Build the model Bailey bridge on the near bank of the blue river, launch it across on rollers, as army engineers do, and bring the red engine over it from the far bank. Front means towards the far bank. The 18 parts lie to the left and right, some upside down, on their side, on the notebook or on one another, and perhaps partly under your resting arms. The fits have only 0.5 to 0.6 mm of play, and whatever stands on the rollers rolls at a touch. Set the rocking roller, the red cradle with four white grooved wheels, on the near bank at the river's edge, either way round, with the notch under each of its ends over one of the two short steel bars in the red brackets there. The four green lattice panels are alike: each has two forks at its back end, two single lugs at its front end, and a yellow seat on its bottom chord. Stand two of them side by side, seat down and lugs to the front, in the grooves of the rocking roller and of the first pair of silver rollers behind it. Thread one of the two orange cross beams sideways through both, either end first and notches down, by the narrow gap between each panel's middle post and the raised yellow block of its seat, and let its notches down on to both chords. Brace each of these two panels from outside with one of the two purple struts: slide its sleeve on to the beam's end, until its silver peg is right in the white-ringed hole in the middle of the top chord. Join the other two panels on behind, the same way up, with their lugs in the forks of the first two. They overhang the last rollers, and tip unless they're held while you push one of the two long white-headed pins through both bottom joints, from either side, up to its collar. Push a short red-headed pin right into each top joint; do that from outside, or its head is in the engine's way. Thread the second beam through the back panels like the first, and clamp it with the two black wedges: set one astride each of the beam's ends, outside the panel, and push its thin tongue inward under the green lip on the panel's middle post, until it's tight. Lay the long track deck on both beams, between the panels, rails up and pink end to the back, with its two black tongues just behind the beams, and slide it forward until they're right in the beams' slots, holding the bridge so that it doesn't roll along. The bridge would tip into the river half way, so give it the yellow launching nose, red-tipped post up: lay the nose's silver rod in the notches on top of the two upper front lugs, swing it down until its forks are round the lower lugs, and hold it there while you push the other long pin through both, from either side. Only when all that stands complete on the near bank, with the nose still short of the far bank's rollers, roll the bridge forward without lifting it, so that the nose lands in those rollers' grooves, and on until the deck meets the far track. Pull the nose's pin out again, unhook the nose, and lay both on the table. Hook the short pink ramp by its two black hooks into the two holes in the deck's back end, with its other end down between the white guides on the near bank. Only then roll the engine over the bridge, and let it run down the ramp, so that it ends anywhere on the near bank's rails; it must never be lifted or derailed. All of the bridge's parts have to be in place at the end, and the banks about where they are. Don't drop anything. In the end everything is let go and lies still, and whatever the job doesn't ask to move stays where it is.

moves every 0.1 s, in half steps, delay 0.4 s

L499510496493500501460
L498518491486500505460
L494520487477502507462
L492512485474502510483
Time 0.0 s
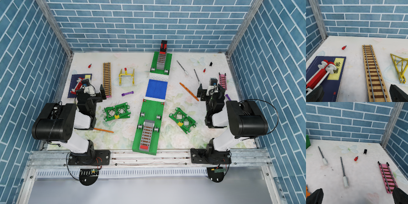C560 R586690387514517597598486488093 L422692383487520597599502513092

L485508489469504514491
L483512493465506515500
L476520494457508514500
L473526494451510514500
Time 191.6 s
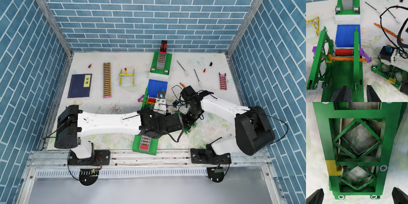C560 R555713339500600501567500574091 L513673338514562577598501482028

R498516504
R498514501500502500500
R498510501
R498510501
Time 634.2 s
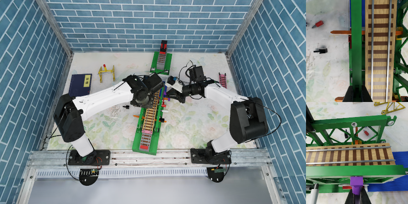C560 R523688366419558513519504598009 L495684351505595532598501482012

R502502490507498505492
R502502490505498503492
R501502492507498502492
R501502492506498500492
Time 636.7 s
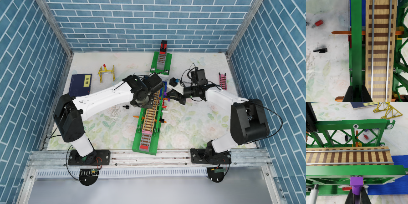C560 R523688365416553515518501598009 L494684351505595532598501482012

R491500505
R491500505
R494500505
R495500504
hold
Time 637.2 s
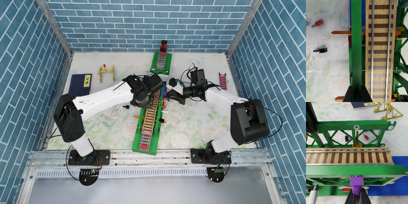C560 R522688365416553515518501598009 L494684351505595531598501482012

hold
hold
hold
hold
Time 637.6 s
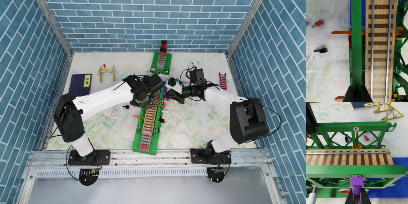C560 R521688366416553514517501598009 L494684351505595532598501482012

hold
R504500502
R508500501
R508500501
R508500501
R504500499
R504500499
R503500497501500502520
R503498500501500502520
R503498500501500502516
R500490500505498503500
R498488501507498505500
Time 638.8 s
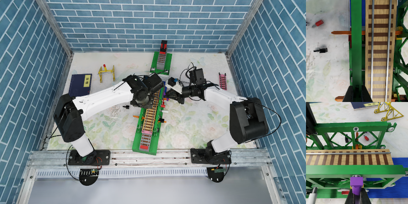C560 R521688366416553514517501598010 L494684351505595532598501482012

R497488500505498503500
R497488500504498505500
R496488501504498505500
R496488501504498505500
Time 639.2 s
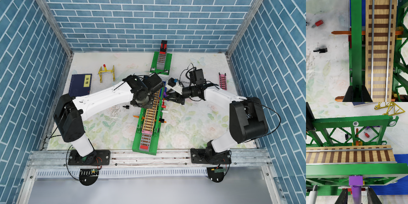C560 R522689365417554514518503598028 L494684351505595532598501482012

R497490500
R500490494 L500500500500500500516
R505492490498498501500 L500500500500500500516
R517488486 L500500500500500500513
R528486481493498498500
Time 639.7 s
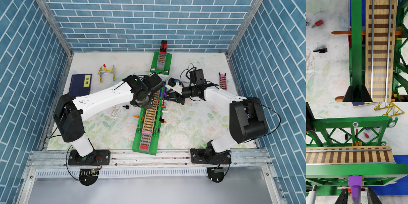C560 R522689366417554514518502598028 L494684351505595532598501482012

R545472485496498498500
R553462491500500500500 L496502498
R539462496
R518472493 L495500497
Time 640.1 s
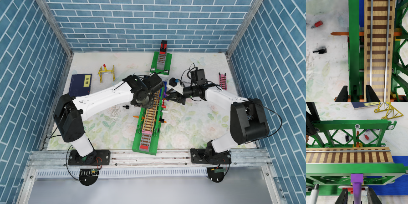C560 R523688365416553514518501598028 L495684351505595532598500482026

R501484489498494501500 L493500495497500503500
R498490491 L492494494
R496490495 L493486492
R496488498 L491474489498500504500
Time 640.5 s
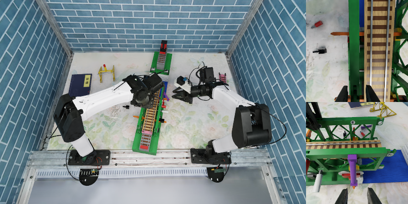C560 R532684365417553517520500598028 L495684351505595532598500482026

R494488500 L488466486497500505500
R496490501 L488472486497500505500
R497496500 L489476488
L492482491497498503500
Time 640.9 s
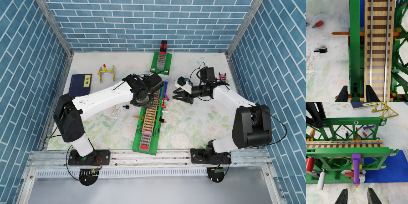C560 R532684364416552515518501598028 L495683351505595532598501482026

L495482494
L496484495
L498486494500498500500
L499486496
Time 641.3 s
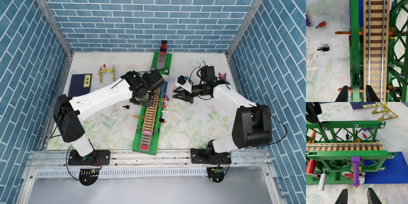C560 R532682364416552515518501598028 L494678350505595532598501481026

L499486496
L500490497
L497498497
L496506495
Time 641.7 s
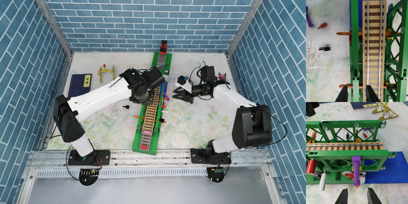C560 R532682364416552515518501598028 L495675350506595532598501481026

L497506497
L497506497
L497506497
L499506498
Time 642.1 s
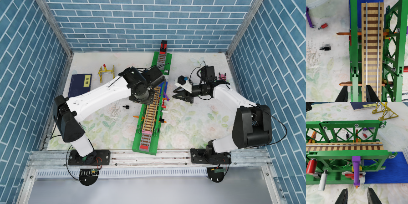C560 R532682364416552515518501598028 L495672350506594532598500481026

L499504498
L500504500
L498504501
L500504503
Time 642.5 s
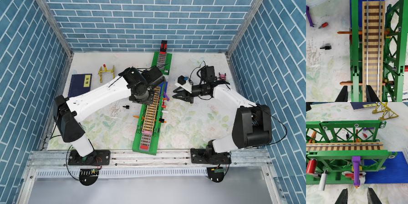C560 R532682364416552515518501598028 L495673350506595532598500482026

L500504503
L500504503
L498504501
L498504501
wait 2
L487498501497504503510
L476492500495508504510
L453480507492520507506
L434468513492528507500
L425466526491540505500
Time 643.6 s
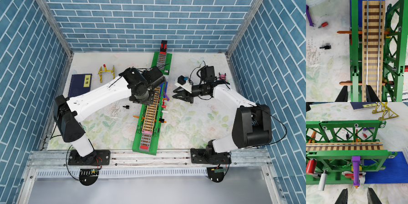C560 R532682364416552515518501598028 L495673350505595532598500482028

L424466532493548501500
L432482538493556501500
L441500539493560501500
L467504520493550498500
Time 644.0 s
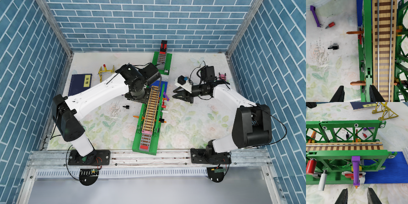C560 R532682364416552515518501598028 L488673353502596528597505476036

L473518521493550498500
L472528532493552495500
L481526527495544494500
L478538538496544495500
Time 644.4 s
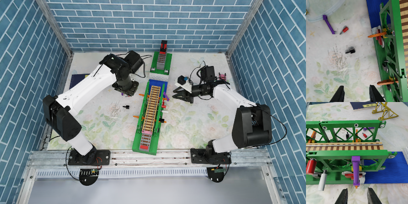C560 R532682364416552515518501598028 L474672360503597523591508459036

L485548540495550494500
L492544533495544494500
L490550540495546494500
L494554545498550491500
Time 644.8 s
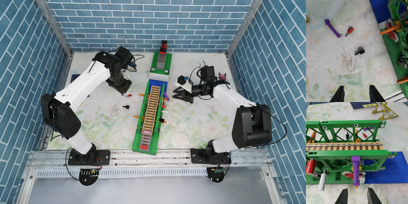C560 R532682364416552515518501598028 L467675365505598519582507443036

L500546537498542491500
L500556540498544489500
L506558543499548487500
L509550535499542487500
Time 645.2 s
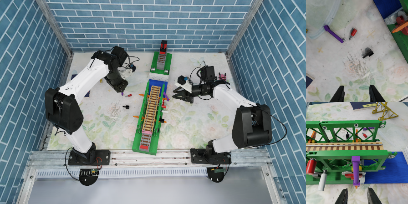C560 R532682364416552515518501598028 L463682371507599515569506428036

L513558536499542487500
L523558536501546486500
L524550530502540485500
L530546525501536483500
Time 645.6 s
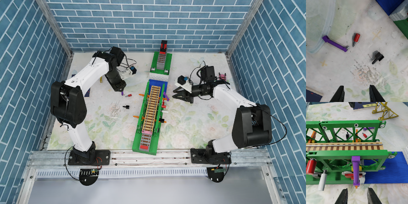C560 R532682364416552515518501598028 L461691378510599511555504416036

L536536519504532483500
L540534515502528485500
L538530510501524486500
L536524505499520487500
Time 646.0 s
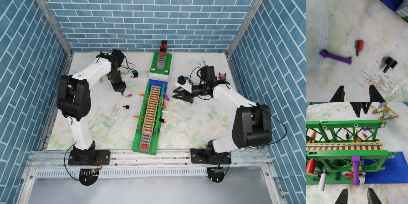C560 R532682364416552515518501598028 L461700383513599507539502408036

L538516501499518487500
L538512498499516487500
L538510498499514487500
L537510500499512487500
